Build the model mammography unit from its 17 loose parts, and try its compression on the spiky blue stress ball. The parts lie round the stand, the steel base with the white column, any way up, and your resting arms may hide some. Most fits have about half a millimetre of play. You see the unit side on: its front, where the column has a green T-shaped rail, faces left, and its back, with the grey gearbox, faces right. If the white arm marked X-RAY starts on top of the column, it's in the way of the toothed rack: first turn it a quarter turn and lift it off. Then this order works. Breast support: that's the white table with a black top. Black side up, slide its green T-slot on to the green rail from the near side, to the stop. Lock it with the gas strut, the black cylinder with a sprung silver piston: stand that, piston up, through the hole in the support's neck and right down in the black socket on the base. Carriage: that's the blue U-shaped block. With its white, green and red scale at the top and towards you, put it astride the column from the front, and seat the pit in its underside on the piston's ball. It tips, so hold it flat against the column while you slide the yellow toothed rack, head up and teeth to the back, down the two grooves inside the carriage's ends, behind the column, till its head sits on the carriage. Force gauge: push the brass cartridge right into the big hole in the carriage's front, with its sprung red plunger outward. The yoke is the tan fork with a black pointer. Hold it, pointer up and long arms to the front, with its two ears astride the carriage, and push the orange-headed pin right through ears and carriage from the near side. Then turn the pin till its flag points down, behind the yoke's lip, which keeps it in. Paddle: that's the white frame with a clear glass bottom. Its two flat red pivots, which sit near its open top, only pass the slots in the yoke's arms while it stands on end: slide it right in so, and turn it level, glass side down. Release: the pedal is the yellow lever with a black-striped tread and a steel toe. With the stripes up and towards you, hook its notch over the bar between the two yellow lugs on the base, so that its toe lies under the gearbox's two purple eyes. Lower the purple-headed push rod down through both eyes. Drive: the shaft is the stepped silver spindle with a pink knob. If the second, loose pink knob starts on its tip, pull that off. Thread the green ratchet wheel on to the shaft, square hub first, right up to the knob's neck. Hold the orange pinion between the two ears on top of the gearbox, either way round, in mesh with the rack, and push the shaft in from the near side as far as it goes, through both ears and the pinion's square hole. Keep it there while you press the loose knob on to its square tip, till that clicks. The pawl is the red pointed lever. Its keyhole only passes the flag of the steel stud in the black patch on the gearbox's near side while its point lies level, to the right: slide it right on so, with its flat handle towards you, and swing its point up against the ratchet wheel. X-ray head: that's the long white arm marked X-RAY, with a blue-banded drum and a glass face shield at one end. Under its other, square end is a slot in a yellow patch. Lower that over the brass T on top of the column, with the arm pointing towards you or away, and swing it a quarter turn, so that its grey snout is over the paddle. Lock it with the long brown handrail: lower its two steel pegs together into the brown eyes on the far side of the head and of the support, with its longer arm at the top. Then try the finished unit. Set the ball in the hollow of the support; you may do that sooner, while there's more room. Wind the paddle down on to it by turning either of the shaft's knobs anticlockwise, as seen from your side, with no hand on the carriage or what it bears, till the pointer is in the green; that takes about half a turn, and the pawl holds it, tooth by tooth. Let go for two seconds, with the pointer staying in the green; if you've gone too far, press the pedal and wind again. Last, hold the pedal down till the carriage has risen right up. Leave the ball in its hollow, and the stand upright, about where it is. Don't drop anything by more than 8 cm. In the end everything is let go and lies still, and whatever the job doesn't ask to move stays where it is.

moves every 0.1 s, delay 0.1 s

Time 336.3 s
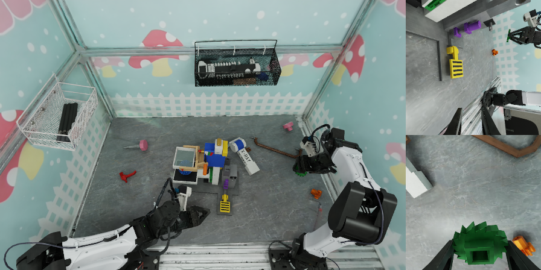C550 R602692361481594528598518505061 L503695318581542541551415486026

R455467490516504516490 L508467508522497500500
R451463488518504518490 L509461509525497499500
R449459486520504520490 L510455510528497498500
R449457485521504520490 L511451510529497497500
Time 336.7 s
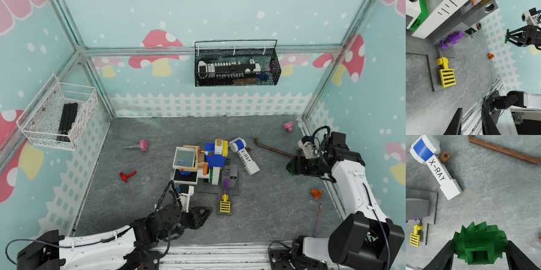C550 R589681357472585543595529505061 L506688318580535548553420470026

R449457484521503520490 L511448510530497497500
R448457483520503520490 L511448510530497497500
R453463486518504519490 L509453509527497497500
R459467488516504518490 L508457508524497497500
